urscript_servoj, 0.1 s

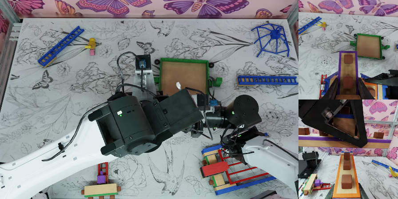R joints 23 81 27 60 -64 1, 235 -39 243, 5 100 5, 100 -5 6, 31. L joints -66 100 112 -81 -41 -61, 252 14 312, 70 3 -71, 5 -100 0, 31. Camera 3 2 866, 40 0 -92, 0 -100 0
servoj([0.4030, 1.4223, 0.4727, 1.0465, -1.1170, 0.0245]) # right
rq_move(169) # right
servoj([-1.1485, 1.7459, 1.9489, -1.4146, -0.7185, -1.0608]) # left
rq_move(169) # left

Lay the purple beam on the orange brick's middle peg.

servoj([0.4406, 1.5113, 0.4957, 1.0173, -1.1666, -0.0055]) # right
rq_move(255) # right
servoj([-1.1479, 1.7502, 1.9458, -1.4128, -0.7141, -1.0616]) # left
rq_move(255) # left
